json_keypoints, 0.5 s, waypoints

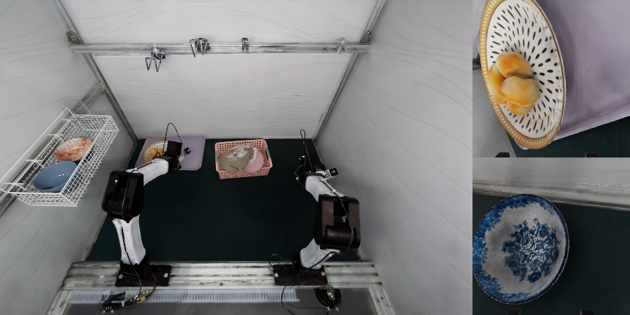R 376 -434 98, 42 -55 -72, -91 -26 -33, 37. L 507 302 86, 59 43 -68, -46 -50 -73, 46. Camera -126 -53 883, 64 -1 -77, -1 -100 0
{"right": {"points": [325.4, -368.2, 185.1, 402.0, -426.2, 107.7, 349.9, -441.2, 88.7]}, "left": {"points": [436.2, 249.8, 167.0, 492.1, 285.4, 61.7, 522.6, 318.6, 109.7]}}

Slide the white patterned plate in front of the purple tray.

{"right": {"points": [326.5, -371.1, 189.3, 400.6, -433.0, 112.6, 349.0, -446.4, 94.2]}, "left": {"points": [445.4, 244.0, 166.9, 496.5, 286.2, 61.7, 530.4, 314.8, 109.9]}}
